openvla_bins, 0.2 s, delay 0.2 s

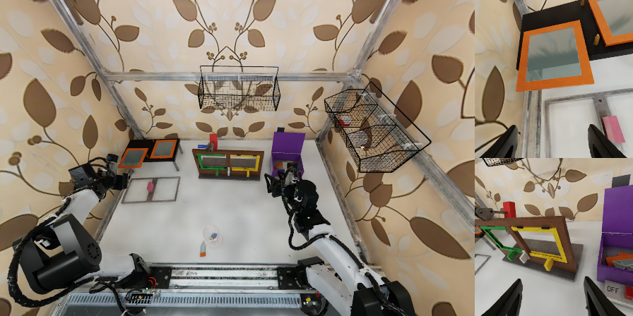R 149 70 713, -41 -56 72, 90 -12 42, 62. L -532 77 782, -9 -22 97, 98 16 12, 68. Camera 801, 0 -63 -78

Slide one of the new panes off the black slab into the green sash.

128 128 128 128 128 128 161 128 129 133 132 111 151 181
